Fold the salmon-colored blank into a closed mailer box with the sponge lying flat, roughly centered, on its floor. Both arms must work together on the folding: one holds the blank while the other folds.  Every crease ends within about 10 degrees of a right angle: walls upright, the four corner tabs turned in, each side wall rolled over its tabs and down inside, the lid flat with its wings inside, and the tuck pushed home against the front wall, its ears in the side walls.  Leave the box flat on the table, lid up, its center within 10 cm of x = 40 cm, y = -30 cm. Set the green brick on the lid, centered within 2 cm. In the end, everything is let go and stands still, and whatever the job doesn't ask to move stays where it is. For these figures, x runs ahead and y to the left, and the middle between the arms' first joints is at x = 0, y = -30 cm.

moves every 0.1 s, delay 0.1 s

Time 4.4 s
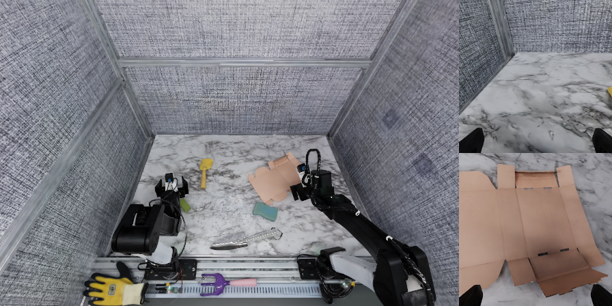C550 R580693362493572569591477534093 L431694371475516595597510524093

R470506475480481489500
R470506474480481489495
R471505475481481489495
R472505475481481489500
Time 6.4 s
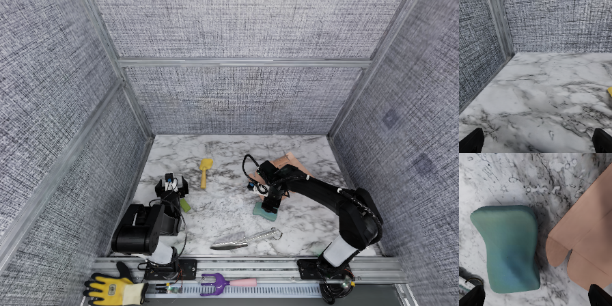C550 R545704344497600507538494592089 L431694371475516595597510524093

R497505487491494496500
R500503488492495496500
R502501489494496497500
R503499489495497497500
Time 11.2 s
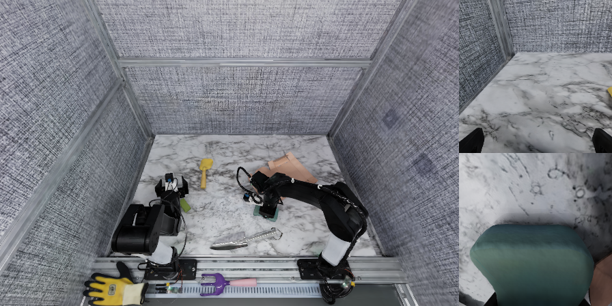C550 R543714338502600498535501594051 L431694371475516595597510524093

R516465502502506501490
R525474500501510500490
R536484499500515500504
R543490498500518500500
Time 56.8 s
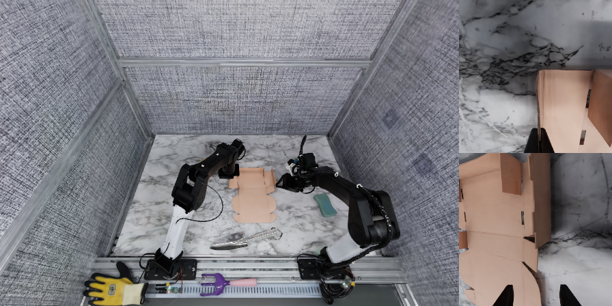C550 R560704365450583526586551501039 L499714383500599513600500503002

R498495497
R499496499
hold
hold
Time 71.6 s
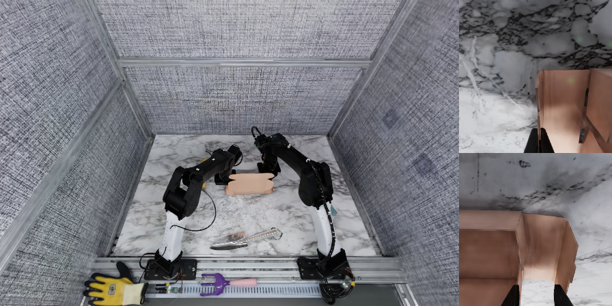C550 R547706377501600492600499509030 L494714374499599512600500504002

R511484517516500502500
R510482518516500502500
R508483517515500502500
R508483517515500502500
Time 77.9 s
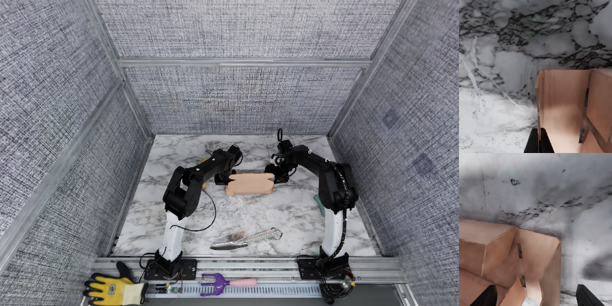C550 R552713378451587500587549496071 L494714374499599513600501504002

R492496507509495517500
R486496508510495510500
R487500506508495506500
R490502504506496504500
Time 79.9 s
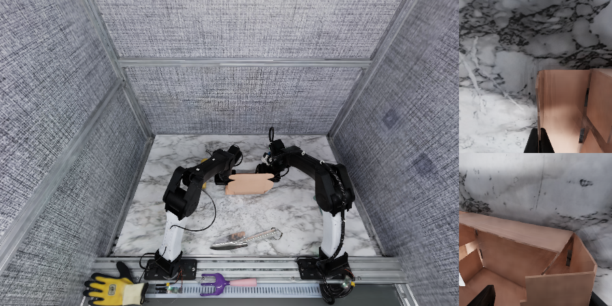C550 R538709377451587502587549502071 L494714374499599513600501504002

R505485506505500494492
R507485505505500492495
R507484505505499493500
R506483505506499491492
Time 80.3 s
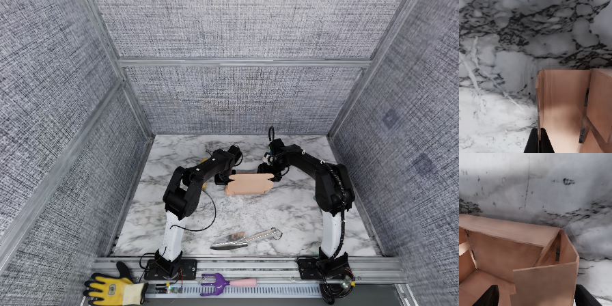C550 R541709377459591502591541501065 L494714374499599513600501504002

R506483504506498489492
R505483504507498488495
R504483503507498486491
R504485502506498484491
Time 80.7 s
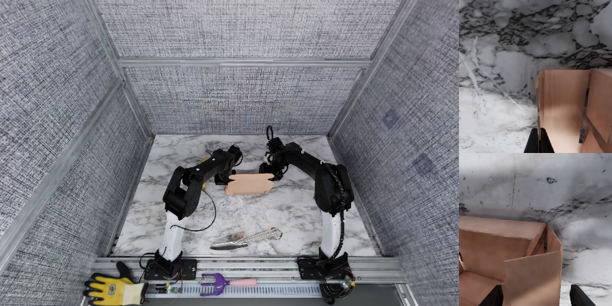C550 R543708377470595503595530502053 L494714374499599513600501504002

R502485503506499488495
R501488505505500493500
R501492504503501497500
R501492505503501499500
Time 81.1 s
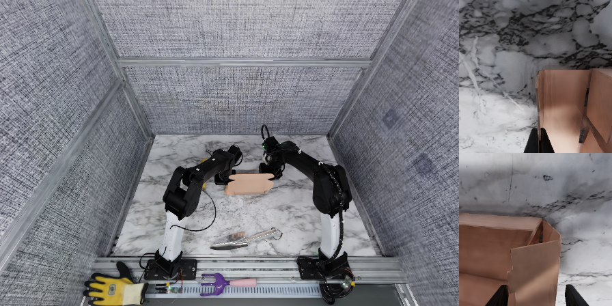C550 R544707376480598505598520505049 L494714374499599513600501504002

R498491506503500500500
R497491506504500500500
R497492506503500501500
R498495504
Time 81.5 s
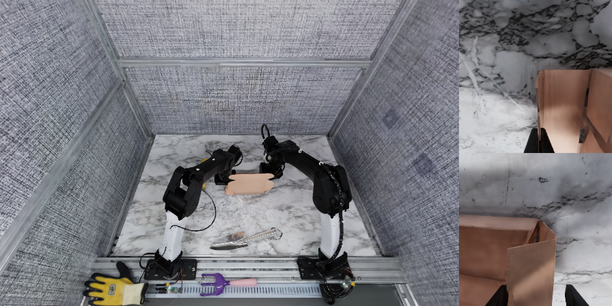C550 R544706377481598506598519505049 L494714374499599513600501504002

R497496503
R498497502
R498498501
R499498500
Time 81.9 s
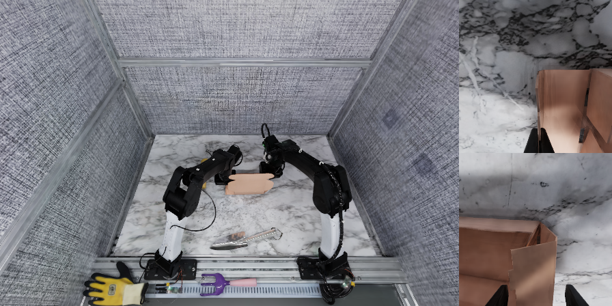C550 R544705378480598507598519505049 L494714374499599513600501504002

R499498500
R499499500
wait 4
R499503501500500507507
R499507501500500515507
R498510500499500522513
R497508500499500526509
R487499503501500522507
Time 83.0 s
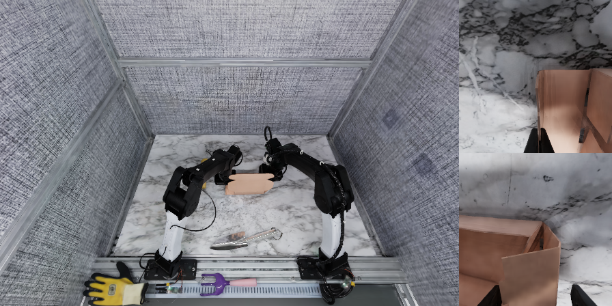C550 R544710377467594504594533502063 L494714374499599513600501504002

R476492503503498517500
R471488502504498511500
R470489498502498508500
R478491498501499505500
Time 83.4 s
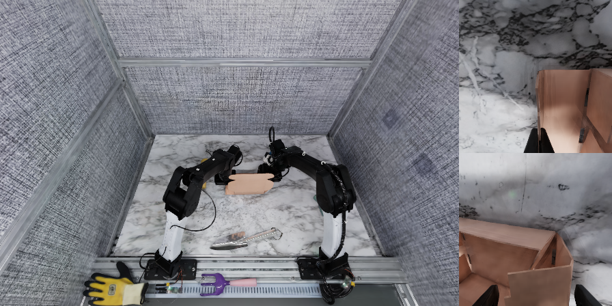C550 R538710378457590506590543504065 L494714374499599513600501504002

R486492500501500504500
R491492502501500504500
R493493502501500504500
R499484502502500497495
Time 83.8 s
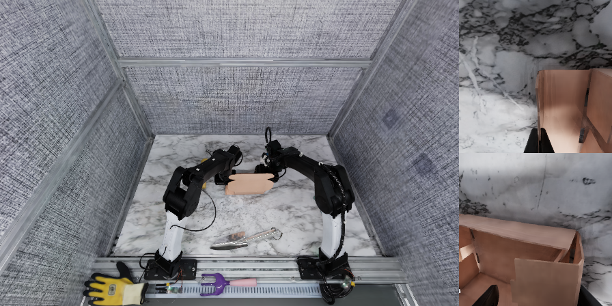C550 R537710377457590505590543503065 L494714374499599513600501504002

R505475502502499490495
R509475502502499486488
R512482500501499485491
R517495494499500484495
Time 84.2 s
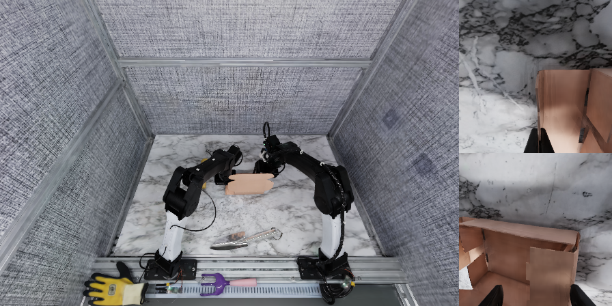C550 R536702380464593510593536505053 L494714374499599513600501504002

R519502492497500485500
R518506494497500485494
R516507496498500486494
R513509497498499488500
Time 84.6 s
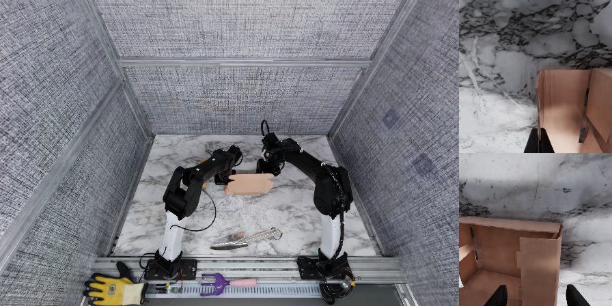C550 R540700379475596510597525504048 L494714374499599513600501504002

R510512496497499491500
R508512497497499494500
R506510498497499495500
R505509498497499496500
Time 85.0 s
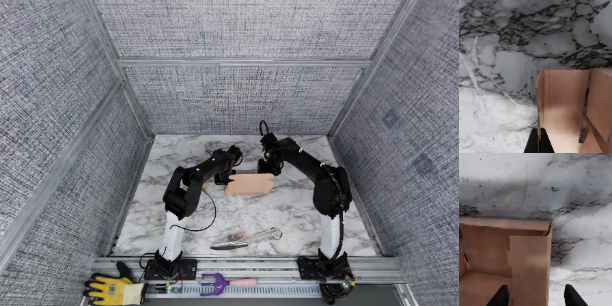C550 R541701378480597510598520504048 L494714374499599513600501504002

R504509498497499497500
R503508497498499498500
R502505498
R501502499
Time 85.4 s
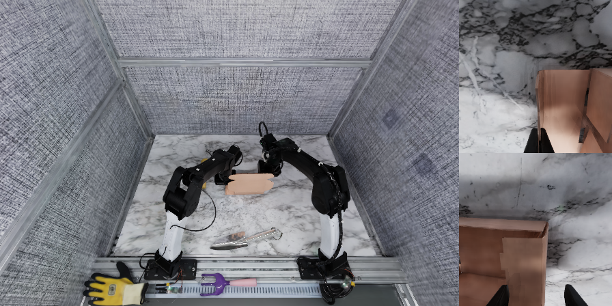C550 R542702378482598508598518505048 L494714374499599513600501504002

R501502499
R501502498
R501502498
R501502499
R501502499
R501502499
R501502499
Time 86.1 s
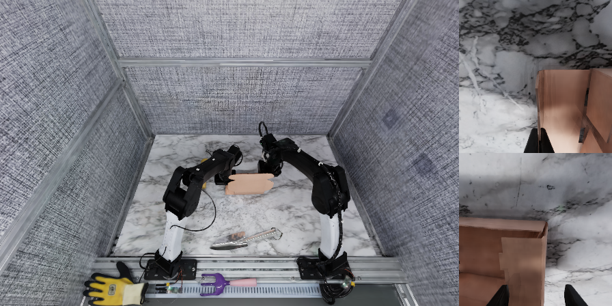C550 R542703378482598508598517505048 L494714374499599513600501504002

hold
hold
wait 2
R499510500500501499500
R499520498
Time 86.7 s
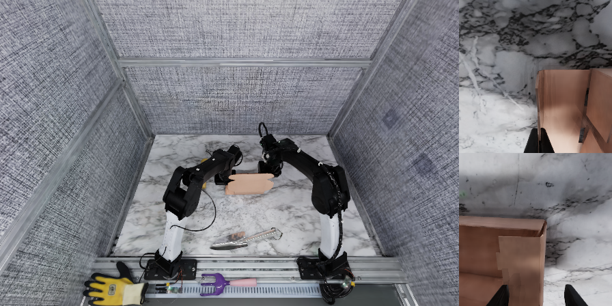C550 R542703378483598507598517505047 L494714374499599513600501504002

R499520499500501498500
R498517501501501496500
R496512505503501494500
R497512504503501492490
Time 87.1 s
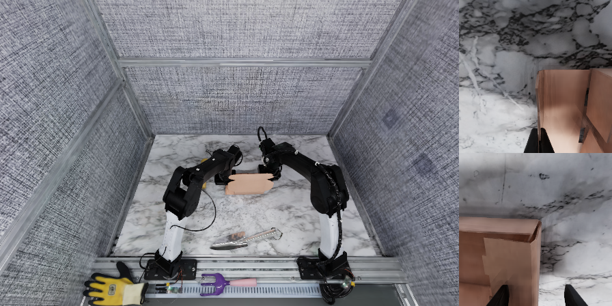C550 R543709376486599506599514505047 L494714374499599513600501504002

R498513503502501490490
R500512503502502490485
R501509504502502491490
R500502506503502493484
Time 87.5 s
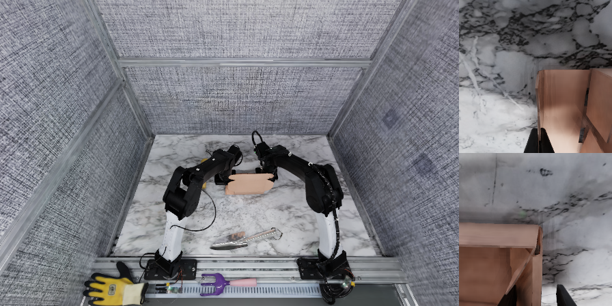C550 R542715375495600506600504507029 L494714374499599513600501504002

R499499506503502495489
R499499506503502497488
R501501505502502498494
R500504505502502498495
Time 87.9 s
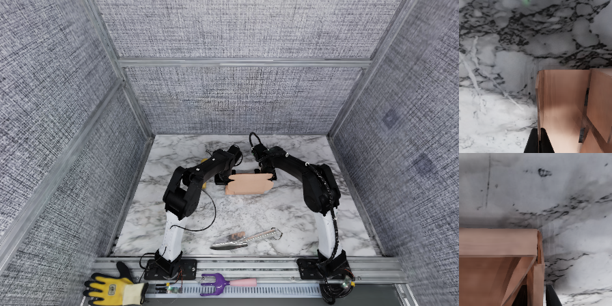C550 R542716376498600507600501507013 L494714374499599513600501504002

R500506504502502499500
R500505504502502499494
R500504502501502499495
R500502502
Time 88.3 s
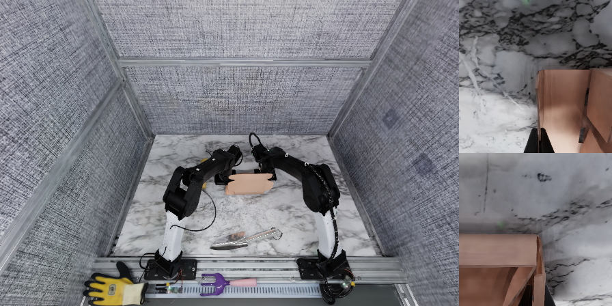C550 R542717377499600508600501505006 L494714374499599513600501504002

R500502501
R500502501
R500502501
R500502501
R500502501
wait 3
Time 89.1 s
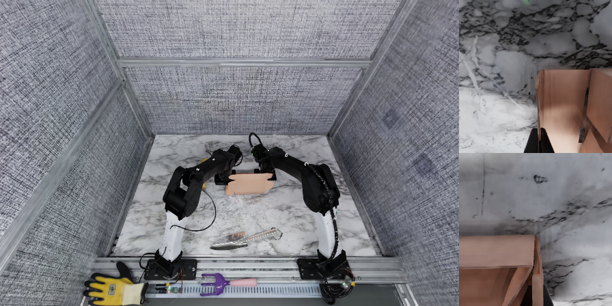C550 R542717377499600508600500504006 L494714374499599513600501504002

hold
hold
hold
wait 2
R500501501500500500508
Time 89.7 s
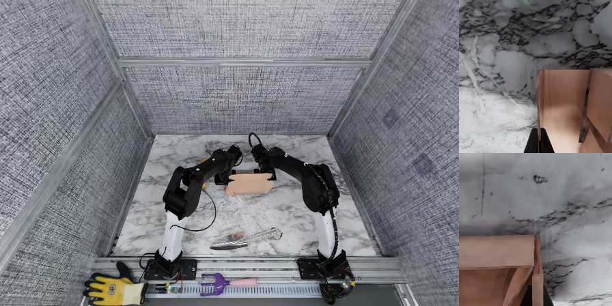C550 R542717377500600508600500504006 L494714374499599513600501504002

R500501501500500500508
R500500500500500500505
R499495500
R499495500
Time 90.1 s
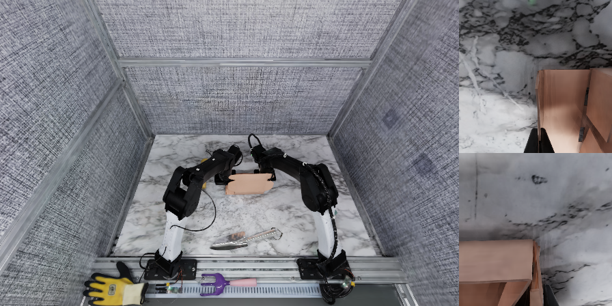C550 R543718377501600508600499505012 L494714374499599513600501504002

R499495500
R499480501
R499465502
R497458504502500503500
R498459502502500505500
R495469500501500508500
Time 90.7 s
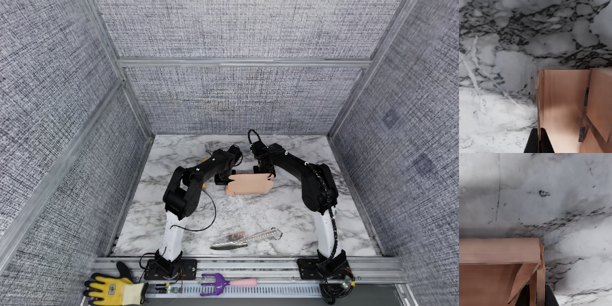C550 R541712379500600510600500505012 L494714374499599513600501504002

R489471502502500511500
R488472503503500511500
R485473507504500512488
R482474509505500512488
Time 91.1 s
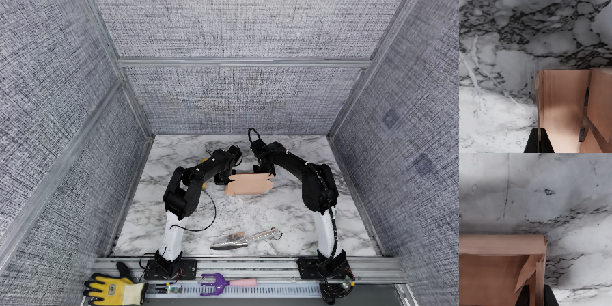C550 R540711379497600508600503505007 L494714374498599512600501504002

R480475511506500513494
R478476512507500514495 L502500500
R475477513507500514500 L503500500
R473477514507500515500 L504500500
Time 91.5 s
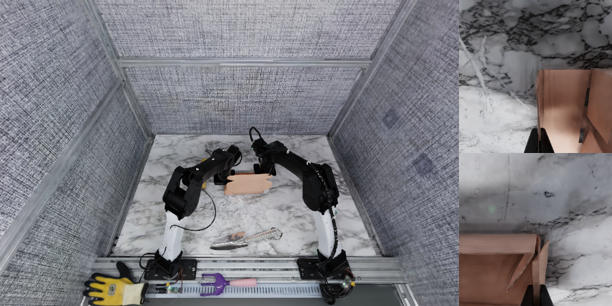C550 R540710380495600508600505504005 L493714374497599512600503505002

R472477516508500516496 L504500500
R470477517508500517496 L505500500
R470477517508500517496 L505500500
R470477516508500517496 L506500500
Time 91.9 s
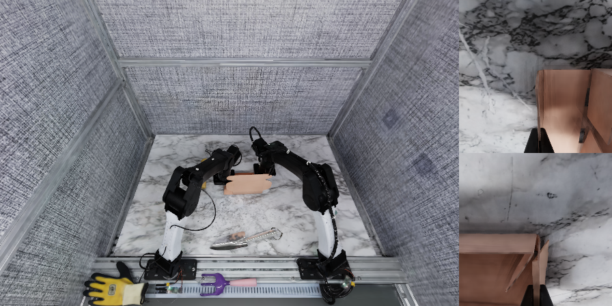C550 R540710380494599508600506505005 L492714374496599512600503505002

R471477516508500516496 L506500500
R471477516508500516496 L506500500
R471477516508500516496 L506500500
R471477516508500516496 L505500500
R471478516508500516496 L505500500
R472479515508500515496 L505500500
R473480514507500514496 L506500499
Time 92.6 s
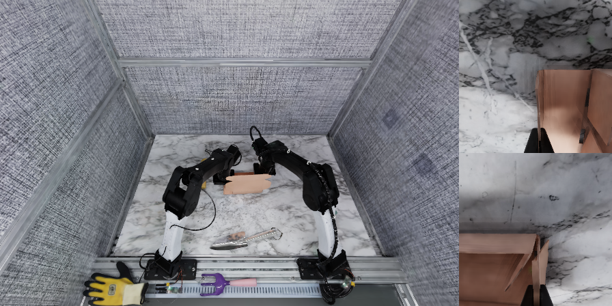C550 R539710381492599509600508504005 L491714374495599513600504506002

R476482512507500513496 L508500498500501497499
R476483512507500513496 L509499498500501497499
R477484511506500512496 L509500498499502496499
R477485511506500512496 L509500498499502496499
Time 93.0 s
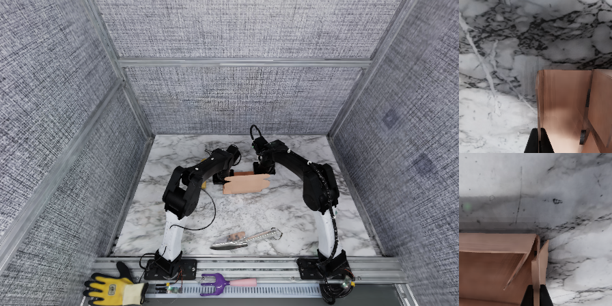C550 R539709381491599509600509504005 L491714375494599513600505506002

R477485511506500512496 L510499498499502496499
R477485511506500512496 L510499498499502496499
R477485511506500512496 L510499498499502496499
R477485511506499512496 L510499497499502496499
R477485511506499512496 L510499497499502496499
R477485511506499512496 L510499498499502496499
R477485511506499512496 L510499498499502496499
R477485511506499512496 L510499498499502496499
R477485511506499512496 L510499497499502496499
R500500500500500500496 L510499497499502496499
L510499498499502496499
L510499498499502496499
L509499498499502496499
R498499500 L508500498500502497499
R497499501 L507500498500502497499
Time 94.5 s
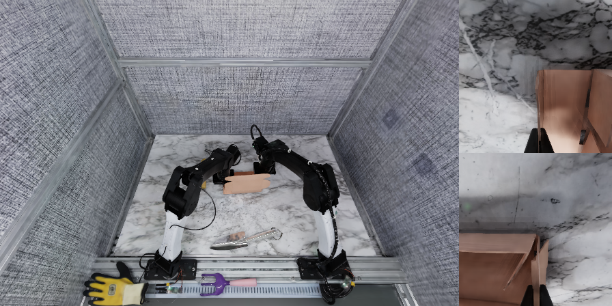C550 R539709381491599509600509504005 L491714374495599513600504506002

R497499501 L507500498
R497499501 L507500498
R499501500501499500496 L506500498
R501502499500499499496 L506500498
R503504499500499497496 L506500498
R504505498500498496496 L506500498
R506507497500498495496 L506500498
R507508496500498495496 L504500498
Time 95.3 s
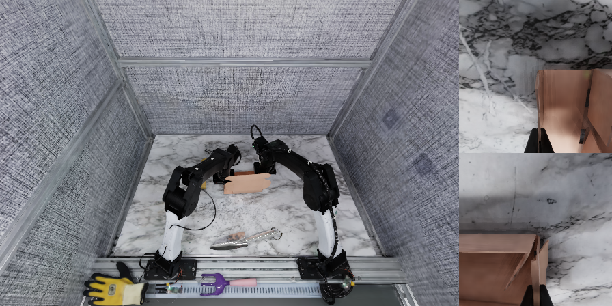C550 R540709381493599509600506504005 L492714375497599513600502506002

R505508496500498496496 L503500497
R504508496500497496496 L501500497
R502507496499497497514 L500500497
R502507496499497498508 L499500497
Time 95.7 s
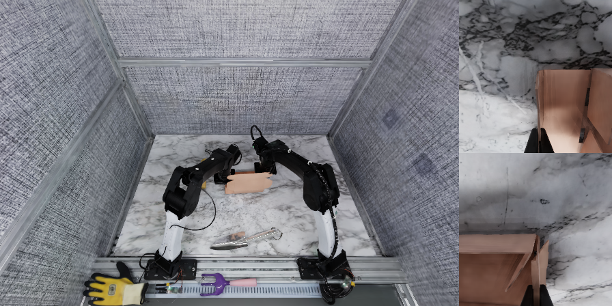C550 R541709381495599510600505503007 L494714375500599513600499505002

R502507496499497498505 L497500497
R502507494498497498500 L493500498500500503499
R503507492498497497500 L493500498500500503499
R503507492498498497500 L493500498500500503499
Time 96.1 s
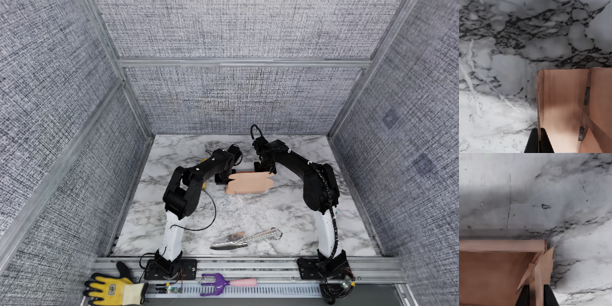C550 R541709382495599512600505503012 L495714374501599513600499505002

R503507492498498497500 L493500498500500503499
R503505493498498497512 L493500498500499503499
R502503494498498498512 L493500498500499503499
R501503494498498499507 L493500498500499503499
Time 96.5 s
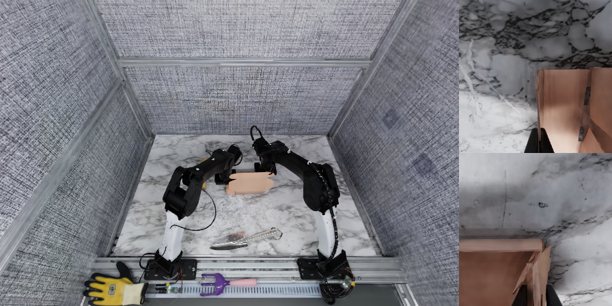C550 R542710382498599512600502504022 L495714374501599513600499504002

R497503494497498501500 L493500498500499503499
R497503494 L493500498500499503499
R497502495 L493500498500499503499
R497502495 L493499498500499503499
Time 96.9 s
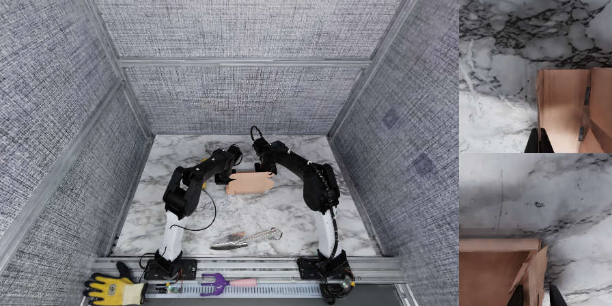C550 R542710382498599512600502505023 L495714374501599513600499504002

R497502495 L493500498500499503499
R497502495 L493500498500499503499
R498502496 L493499498500499503499
R498502497 L493500498500499503499
R499502498 L493500498500499503499
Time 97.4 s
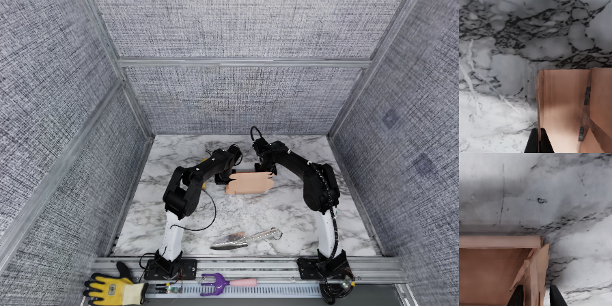C550 R542710381496599510600503506023 L495714374501599513600499504002

L493499498500499503499
L493499498500499503499
L493500498500499503499
L493499499500499503499
L493500498500499503499
L493499498500499503499
L493500498500499503499
L494500499500499503499
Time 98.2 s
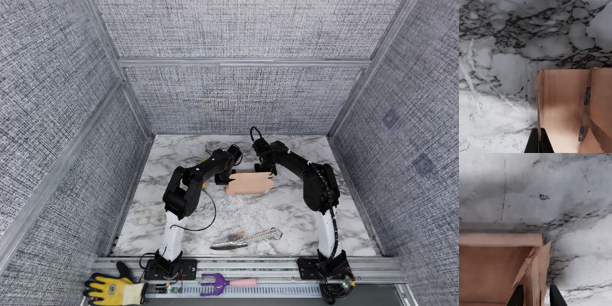C550 R542710380496600509600503506023 L495714374501599513600499504002

R500501502 L494500499
R500501502 L494500500
R501501502 L495500500
R501501503 L495500500
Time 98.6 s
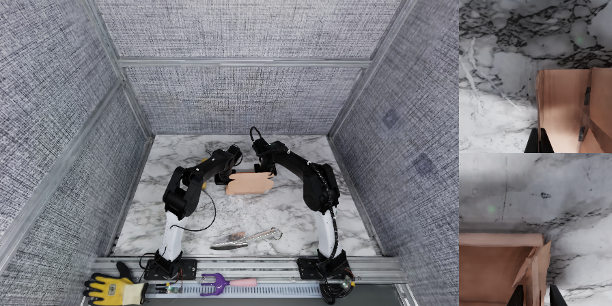C550 R541710380496600509600504506023 L494714374500599513600500504002

R501501503 L496500500
R501501503 L496500500
R501501503 L496500501
R501501503 L496500500
R502501503 L496500501
R502501502 L497500501
R502501502 L497500501
R502501502 L498500501
R502501502 L498500501
R502501502 L498500501
R502500502 L498500501
R502500502 L498500501
R502500502
R502500501
R502500501
R502500501
R502500501
R504502499500500497500
R505504497500500495500
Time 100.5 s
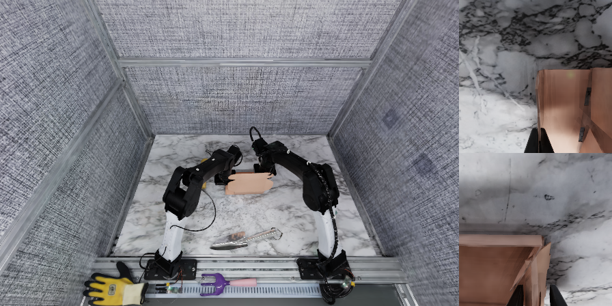C550 R541710380495599509600504506023 L494714374499599513600501505002

R507510497500500495500
R509514496499500496500
R509518495498500497500
R509521492497500497500
